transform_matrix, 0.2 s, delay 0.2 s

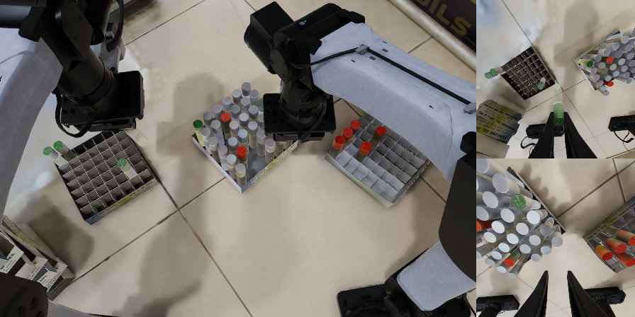R 280 -105 121, 2 1 -100, -15 -99 -1, 29. L 308 149 204, 10 -4 -99, -8 -100 3, 15. Camera 6 0 705, 40 -1 -92, -15 -99 -5
right matrix: 0.988 -0.150 0.022 0.280 -0.150 -0.989 0.010 -0.105 0.020 -0.013 -1.000 0.121; gripper: 0.029
left matrix: 0.992 -0.081 0.098 0.308 -0.077 -0.996 -0.041 0.149 0.101 0.033 -0.994 0.204; gripper: 0.015

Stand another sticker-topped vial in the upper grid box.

right matrix: 0.976 -0.209 0.064 0.288 -0.211 -0.977 0.032 -0.048 0.056 -0.044 -0.997 0.125
left matrix: 0.974 -0.081 0.213 0.325 -0.066 -0.995 -0.080 0.200 0.218 0.064 -0.974 0.193; gripper: 0.010
